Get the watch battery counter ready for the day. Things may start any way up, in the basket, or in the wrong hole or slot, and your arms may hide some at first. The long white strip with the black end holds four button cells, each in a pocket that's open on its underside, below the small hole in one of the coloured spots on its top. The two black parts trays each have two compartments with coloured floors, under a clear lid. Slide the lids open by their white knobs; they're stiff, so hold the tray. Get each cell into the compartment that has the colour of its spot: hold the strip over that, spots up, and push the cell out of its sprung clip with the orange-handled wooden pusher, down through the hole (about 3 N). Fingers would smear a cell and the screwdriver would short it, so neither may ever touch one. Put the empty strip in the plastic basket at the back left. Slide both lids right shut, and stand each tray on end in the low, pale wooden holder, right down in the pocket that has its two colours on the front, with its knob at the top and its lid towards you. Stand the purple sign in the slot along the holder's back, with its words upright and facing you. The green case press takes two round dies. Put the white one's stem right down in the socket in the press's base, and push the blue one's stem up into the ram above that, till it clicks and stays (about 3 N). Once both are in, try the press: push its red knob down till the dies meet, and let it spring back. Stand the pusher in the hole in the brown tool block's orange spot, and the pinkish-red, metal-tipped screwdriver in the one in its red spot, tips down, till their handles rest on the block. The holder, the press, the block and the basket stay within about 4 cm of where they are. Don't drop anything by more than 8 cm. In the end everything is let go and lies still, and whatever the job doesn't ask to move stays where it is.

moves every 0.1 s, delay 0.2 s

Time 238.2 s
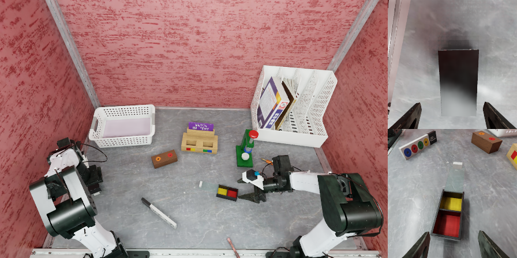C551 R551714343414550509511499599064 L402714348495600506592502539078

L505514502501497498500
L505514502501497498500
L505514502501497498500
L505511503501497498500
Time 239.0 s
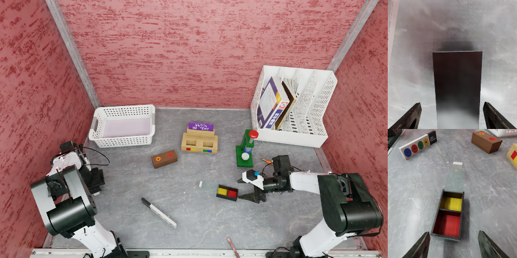C551 R551714343414550509511499599064 L402718348494600507592502539078

L505506502500497497500
L505506502500497497500
L505506502500497497500
L505506502500497498500
L505506502500497498500
L504505502500498498500
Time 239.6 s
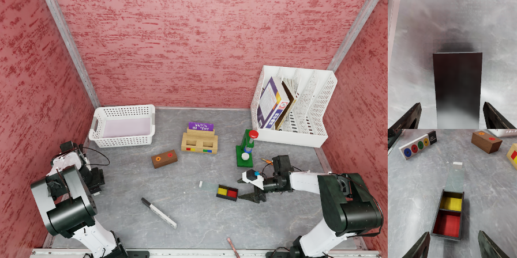C551 R551714343414550509511499599064 L402718348494600508592502540078

L504504502
L504504502
L503504502
L503504502
L503503502
L503502502
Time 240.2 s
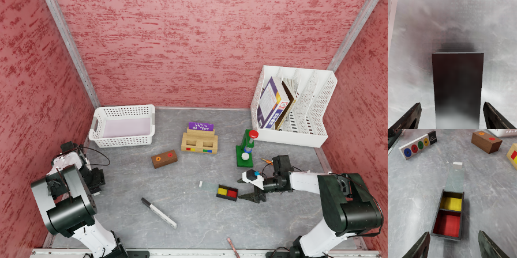C551 R551714343414550509511499599064 L403719348495600507591502541078

L503502502
L503502502
L503502502
L503502502
L503502501
L502501501
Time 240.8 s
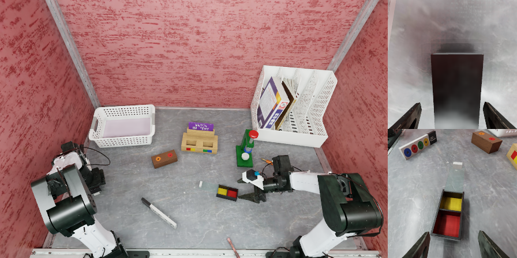C551 R551714343414550509511499599064 L403719349495600507591502541078

hold
hold
hold
L500500500500500500460
L500500500500500500460
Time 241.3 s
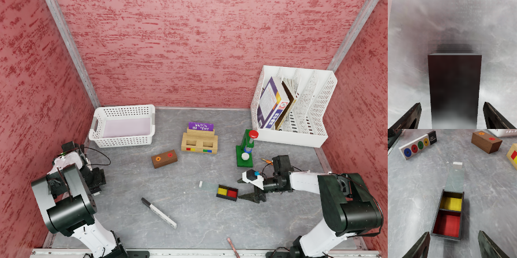C551 R551714343414550509511499599064 L403719349496600507591501542078

L500500500500500500460
L500500500500500500460
L500500500500500500460
L500500500500500500460
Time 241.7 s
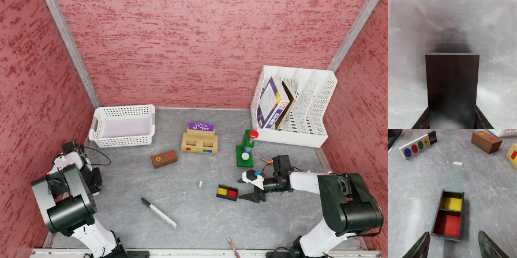C551 R551714343414550509511499599064 L403719349496600507591501542044

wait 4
R492490503493504501500 L504483499501502500490
R484479507486507503500 L508465498502504501490
R478471510480510504500 L513461507506511502490
R477467512478512505500 L515461517511518504490
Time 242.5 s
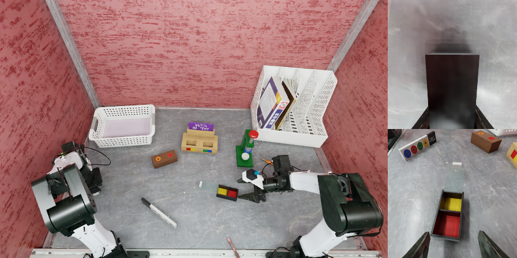C551 R550713344414550509512503599064 L404719349496600507591501541044

R481472509476514505500 L519470518513522504490
R484478506474515505500 L522478516513524504490
R486483504475515504500 L525482513514525504490
R487483505476515504500 L526484514515525504490
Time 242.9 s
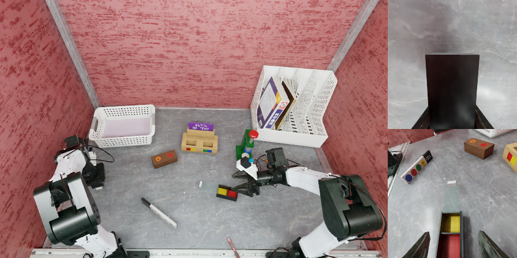C551 R543706347413548507521524595064 L410710352496599515596500527044

R488484506477515504500 L527484517517525504490
R489485508478515503500 L528484520519525503490
R489487509478515503500 L531485520521524501490
R489488509479515503500 L533486521523524500490
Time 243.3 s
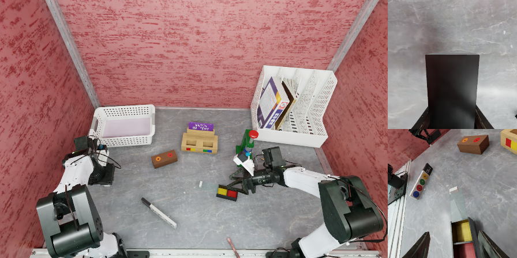C551 R539703346412547506531549581064 L420708353499597526600500503044

R489490510479515503500 L535486521524523499490
R490491511479515502500 L536485522525523499490
R491492511479515502500 L537484524525523499490
R491493511479515502500 L538483525526523499490
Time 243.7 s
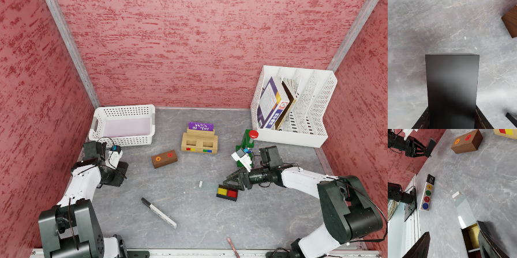C551 R536701347411545505538569561064 L431708355509591540598499481044

R492494510479515502500 L539482525526523499490
R492495510479515502500 L540481524527523499490
R493496509479516502500 L540479524528523499490
R493497508478516502500 L541478524528523499490
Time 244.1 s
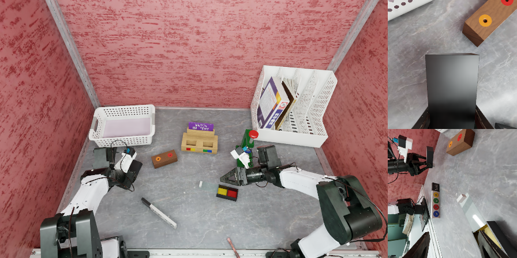C551 R533699348410543505542583538064 L443709357521584551592500460044

R494498507478516502500 L542477524528523498490
R495499506478516501500 L543476523528523498490
R495500505478516501500 L543477522528523498490
R494500506478516501500 L544479520528523498490
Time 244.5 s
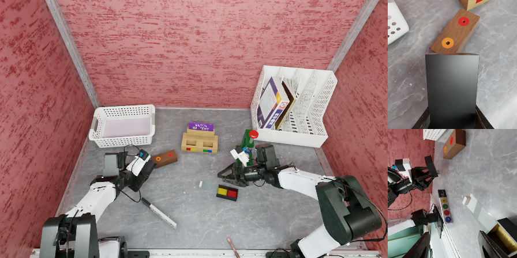C551 R531698349409541507542590512064 L456709359536573558581507442044

R494499506478517501500 L545480519528523498490
R494498508478517501500 L546479518528523497490
R494499509478516501500 L546476518529523497490
R493498510478516501500 L546475517530522496490
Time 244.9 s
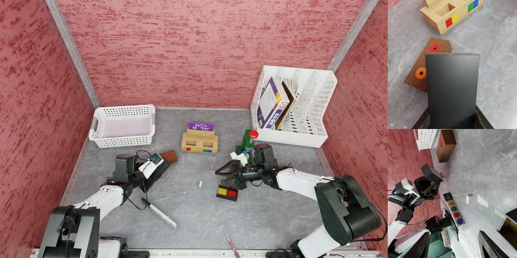C551 R528697350409541508540590484064 L469709361550562560567515427044

R492497513478515501500 L547474516530522496490
R490496516478515501500 L548474514530522495490
R489493522478514501500 L548473514531522494490
R488492523478513501500 L547471513532522493490
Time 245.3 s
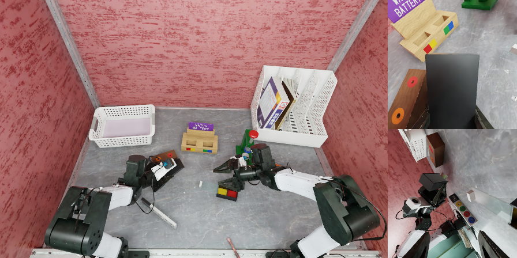C551 R526697351409542508534583457064 L483710362565551556550527418044

R492495518484510500500 L533470512527516494490
R493497517484509500500 L530466512528514493490
R493498516484508500500 L529464513528513493490
R492496518485507500500 L531470512526513493490
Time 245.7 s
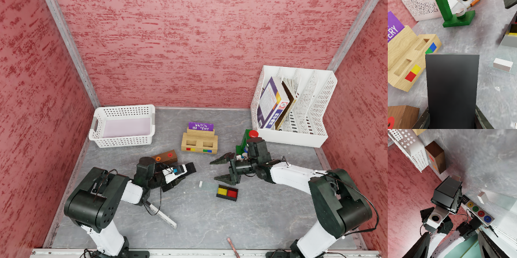C551 R523695356409541508527573437064 L495712362576541550536537415044

R494496512490505500500 L522472510521510494490
R497497506494503500500 L518474510520508494490
R499500502497502500500 L515476509519508495490
R499500502 L516481508518508495490
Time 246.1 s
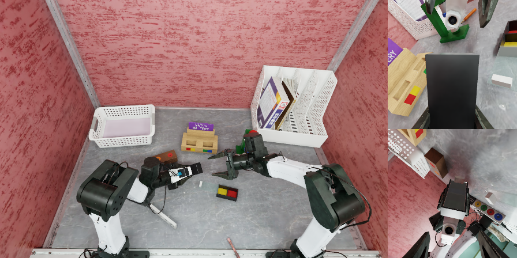C551 R521694360409541507523563426064 L501710363583531547529547417044

R499499503 L515483507516507496490
R499499503 L514482507516507495490
R499499503 L513482507516506495490
R499499503 L513483507515506495490
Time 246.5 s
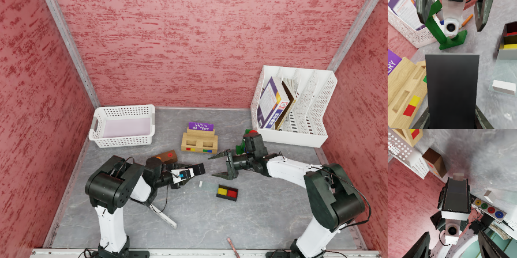C551 R521694360409541506523561424064 L505711363586526544525552419044

R499499503 L511483506514505496490
R499499504 L509480506513504496490
R499499504 L506480506512503497490
R499499503 L505481506510503497490
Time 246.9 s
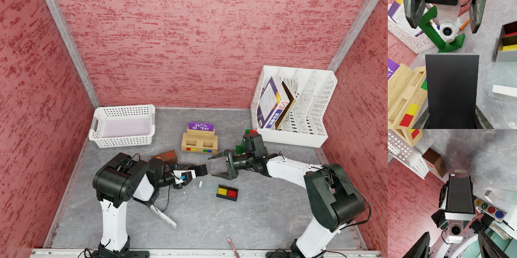C551 R521694360409541506523561424064 L507712364588523541523556420044

R499499503 L504483505509502497490
R499499503 L504484505509502497490
R499499503 L503485505509502498490
R499499503 L503486505508502498490
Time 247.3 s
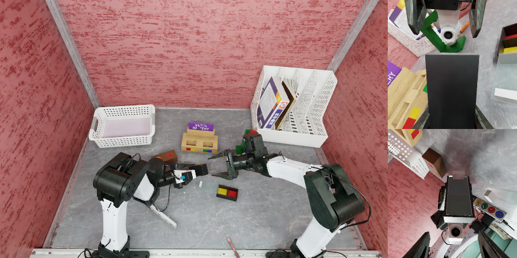C551 R521694360409541506523561424064 L508711364589521541523558421044

R499499504 L503485505508501498490
R500499504 L503485505508501498490
R500499503 L503486505508501498490
R500500503 L503486505508501498490
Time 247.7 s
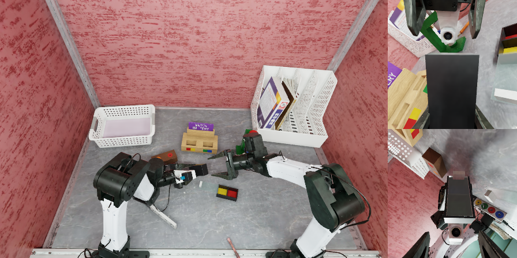C551 R521694360409541506523561424064 L508711364589521541522558422044

R500500503 L503485505508501498490
R500500503 L503485505508501498490
R500500503 L503486505507501498490
R500500503 L503486505507501498490
R500500503 L503485505507501498490
R500500503 L503486505507501498490
R500500503 L503485505508501498490
R500500503 L503486505507501498490
R500500502 L503485505508501498490
L503485505507501498490
L503485505507501498490
L503485505507501498490
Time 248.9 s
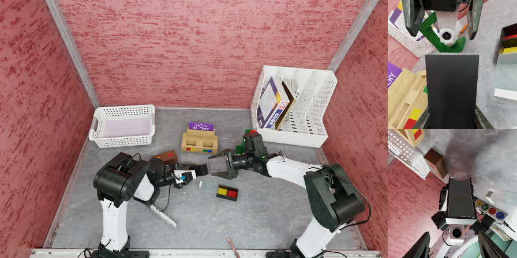C551 R521694361409541507522562425064 L508711364589521541522558422044

L503486505507501498490
L503486505507501498490
L502486505507501498490
L502487504507501498490
L502487504507501498490
L502487504507501498490
L502487504506501498490
L502488504506501498490
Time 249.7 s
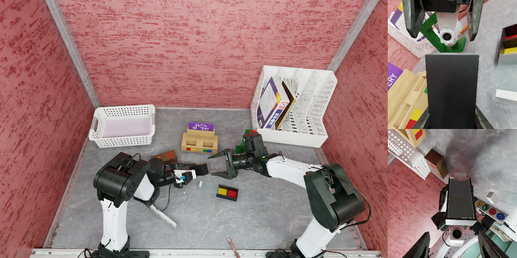C551 R521694361409542508522562425064 L508710364589520541522559422044

L502489504506501498490
L501490503505501498490
L501491503504500499490
L501492503504500499490
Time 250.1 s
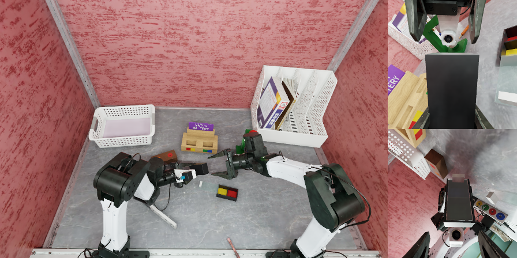C551 R521694361409542508522562425064 L508709364589519541522560423044

L501493503504500499490
L501493503504500499490
L501493503503500499490
L501493503503500499490
L501493503503500499490
L501493503503500499490
L501493503503500499490
L501493503503500499490
L501494502503500499490
L500495502
L500496501
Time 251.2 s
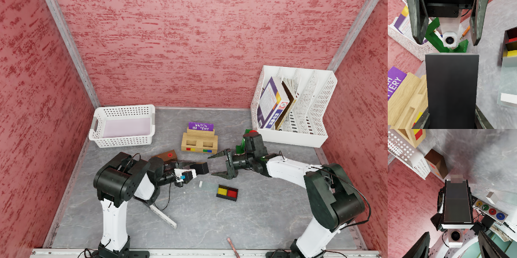C551 R521694361409542508522562425064 L509708365590517541523561424044

L500497501
L500497501
L500498501
L500498501
L500498501
L500498500
R494504503500501499500
R489507505
R487508506
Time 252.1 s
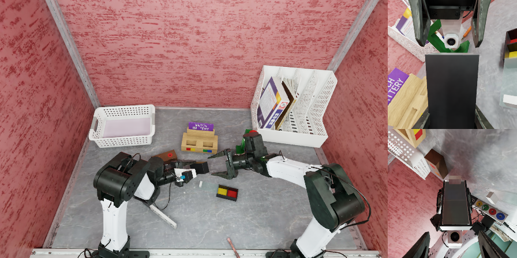C551 R521694361409542508522562425064 L509708365590516541523562425044

R488505507
R490500507501502500500
R490497507
R490498506
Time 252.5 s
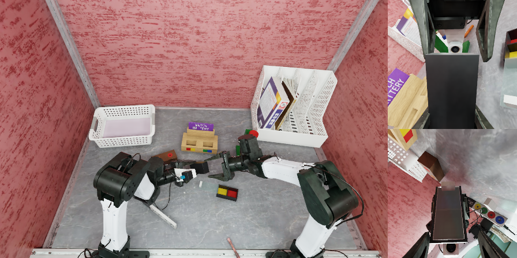C551 R517698360410543506524560424064 L509707365590516541523562425044

R491500506
R491501505
R492500505
R495498505
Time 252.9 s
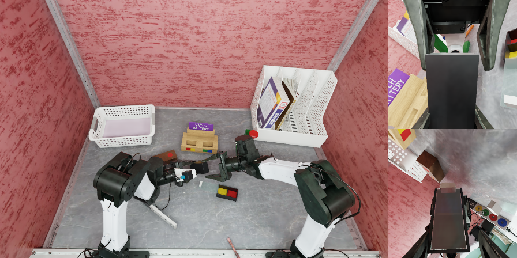C551 R515699360410543507523560424064 L509707365590516541523563425044

R497497505
R499497505
R499497505
R499497504
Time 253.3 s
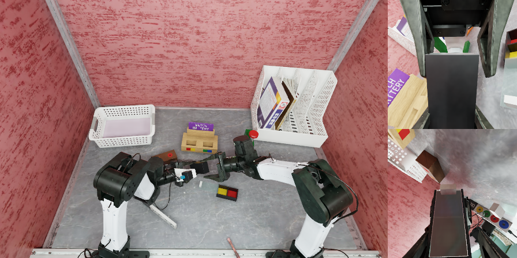C551 R513699361410543507523561424064 L509707365590516541523563425044

R499497504
R499497504
R499498504
R499497504
R499498504
R499498504
R499498504
R499498504
R499497504
R499497503
R500498502
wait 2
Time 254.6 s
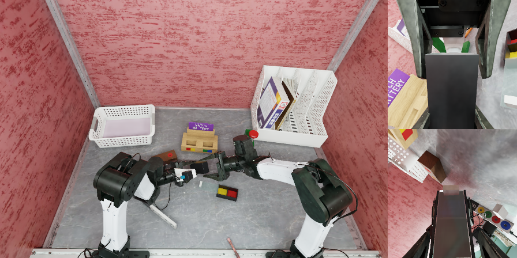C551 R513699361410543508522561424064 L509707365590516541523563426044

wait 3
R500499501500500500460
R500499501500500500460
R500499501500500500460
R500500500500500500460
R500500500500500500460
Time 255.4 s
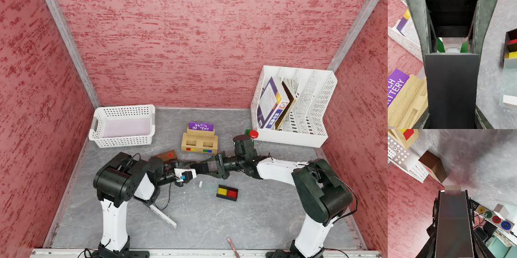C551 R513699362410543508522562424044 L509707365590516541523563425044

R500500500500500500460
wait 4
L500500501500500500518
L500500501500500500518
L500500501500500500517
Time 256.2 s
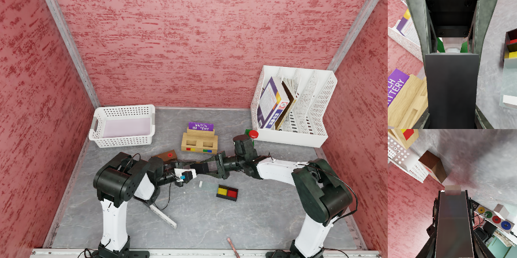C551 R513699362410543508522562424044 L509707365590516541523563425044

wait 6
R514494498504500499490 L488503492
R528489495509500498490 L476504483
R527488494509499498490 L478504481
R523485492516499497490 L479500479497502501500
